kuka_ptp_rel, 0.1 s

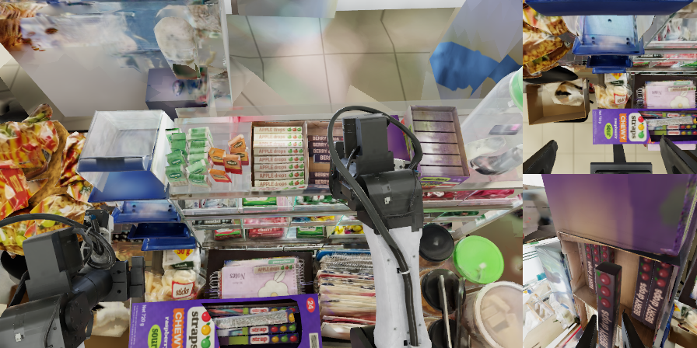R joints 6 115 146 -85 4 98, 455 -170 487, 59 0 -80, -80 4 -59, 21. L joints 12 78 98 -85 5 11, 274 255 449, 44 1 -90, 0 -100 -1, 92. Camera 140 -11 1132, 41 -1 -91, -3 -100 -1

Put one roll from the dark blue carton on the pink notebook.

R: PTP_REL {A1 0.13, A2 -0.44, A3 -0.62, A4 0.18, A5 0.13, A6 0.11}
R: GRIP(17.7)
